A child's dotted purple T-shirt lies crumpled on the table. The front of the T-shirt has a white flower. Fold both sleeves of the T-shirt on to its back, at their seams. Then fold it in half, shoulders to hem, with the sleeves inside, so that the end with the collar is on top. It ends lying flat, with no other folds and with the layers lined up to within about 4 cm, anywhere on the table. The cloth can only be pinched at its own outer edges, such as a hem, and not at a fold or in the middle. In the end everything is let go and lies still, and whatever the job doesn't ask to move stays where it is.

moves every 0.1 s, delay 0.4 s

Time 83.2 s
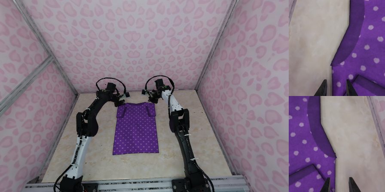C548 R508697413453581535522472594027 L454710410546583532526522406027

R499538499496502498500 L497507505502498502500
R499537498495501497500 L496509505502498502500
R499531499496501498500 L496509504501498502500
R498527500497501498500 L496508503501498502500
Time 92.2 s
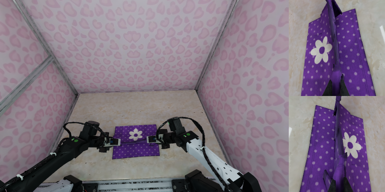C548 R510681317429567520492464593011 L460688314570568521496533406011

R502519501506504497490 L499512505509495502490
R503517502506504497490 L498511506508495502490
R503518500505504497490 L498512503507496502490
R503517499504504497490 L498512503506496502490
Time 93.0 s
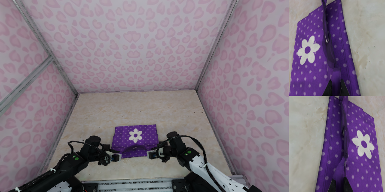C548 R510693308429566527488452587011 L460700306569567528492546411011

R503512502502504497490 L497507505504495502490
R503510504501504498490 L497505506503495502490
R503509504500504498519 L497505506502495502519
R503509503500504498519 L497505506501495502519
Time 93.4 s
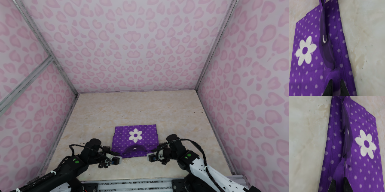C548 R510695306430565528487449585011 L460702305568566530491549413011

R504510503499504497516 L497505506501495501516
R504510502499504497500 L497505506501495501500
R503509502499503497500 L497505504501496502500
R502506501 L498503503
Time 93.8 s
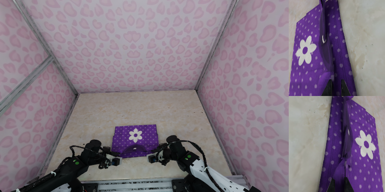C548 R510696306430564530488448584021 L460702305568566532491550414021

R501503501 L499501502
hold
hold
hold
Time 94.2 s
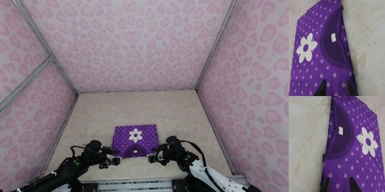C548 R511698307432566531489449585029 L459703306566567535493551414029

hold
R504482501494502495500 L496482501494498504500
R508464503488505490500 L491464503488496509500
R513451508483508487500 L486451507483493513500
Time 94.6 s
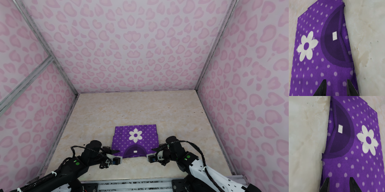C548 R511698307433567532489448585029 L459704306565567536494551414029

R519454507480510485500 L480450509480491514500
R528477501473511482500 L469472504474489517500
R533490498470512480500 L462488498470489519500
R534492499471512481500 L461491497470489518500
R533488501472512483500 L462487498472490517500
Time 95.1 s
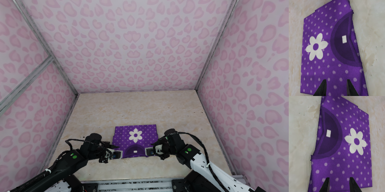C548 R510684311437571531490453588029 L459690310561572534495546411029

R533486501473512484500 L463484500473490516500
R532485501473512484500 L463483500474491515500
R524491493479508488500 L473489493480495511500
R517497486485504492500 L482494486486499508500
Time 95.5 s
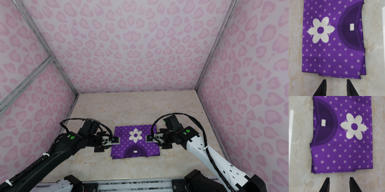C548 R517676318455587519497478597029 L449682316544588520505520402029

R512500481490501495500 L489498480490501505500
R509499485493501497500 L492498484493502503500
R507498490495501498500 L495496489496502502500
R506497491495501498500 L496495492497502501500
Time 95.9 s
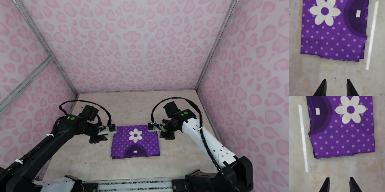C548 R523672323467594507506494600029 L441679319534594508513504401029

R505497493496500499500 L497495494
R503497496 L498497496
R501499498 L498499497
L499500498
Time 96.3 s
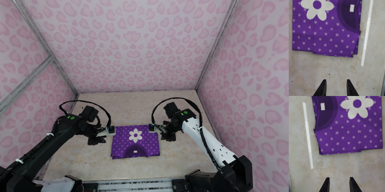C548 R524673320469595503506499600029 L440679316532595503512499401029

hold
hold
hold
hold
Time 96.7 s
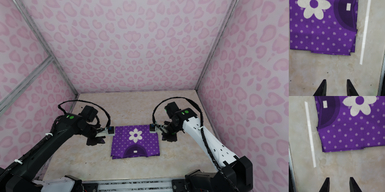C548 R525672319470595501507501600029 L439678314531595502511498401029

hold
hold
hold
hold
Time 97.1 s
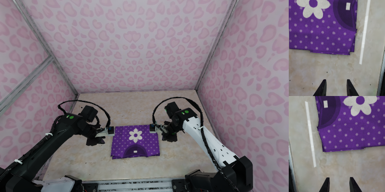C548 R525672319470595501507501600029 L439678314531595501511498401029

hold
hold
hold
hold
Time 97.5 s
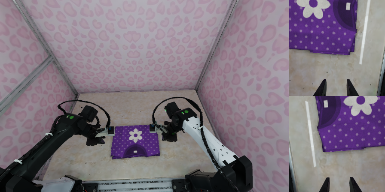C548 R525672319470595501506501600029 L439678314531595501511498401029

hold
hold
hold
hold
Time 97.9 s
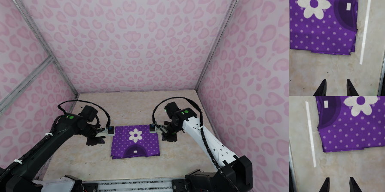C548 R525672319470595501506501600029 L439678315531595502511498401029

done
